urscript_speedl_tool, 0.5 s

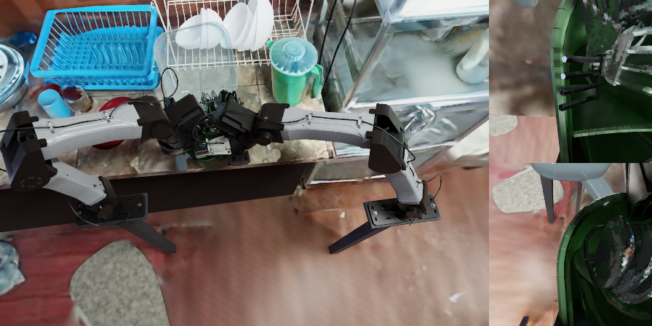R -71 817 368, -52 85 0, -24 -14 96, 6. L -170 817 410, 11 96 26, 95 -17 26, 4. Camera 930, -1 92 39, 100 1 0

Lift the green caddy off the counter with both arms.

speedl(in_tool([0.053, -0.015, -0.103, -0.02, 0.00, -0.02]), a=5) # right
rq_move(255) # right
speedl(in_tool([-0.005, 0.028, -0.117, -0.03, 0.03, -0.02]), a=5) # left
rq_move(255) # left
